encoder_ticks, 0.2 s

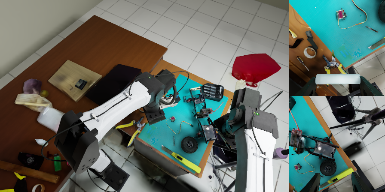R joints 12 97 92 -74 11 42, 346 -151 188, 23 -14 -96, -52 -85 0, 54. L joints -11 90 76 -71 2 25, 284 126 141, 7 -6 -100, -59 -81 0, 70. Camera 45 13 784, 40 26 -88, 54 -84 0
2182,3147,3099,1203,2169,2527,54,1919,3068,2910,1236,2074,2329,70

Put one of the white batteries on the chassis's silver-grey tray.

2142,3077,3036,1202,2137,2430,54,1850,3135,2965,1245,2071,2264,60
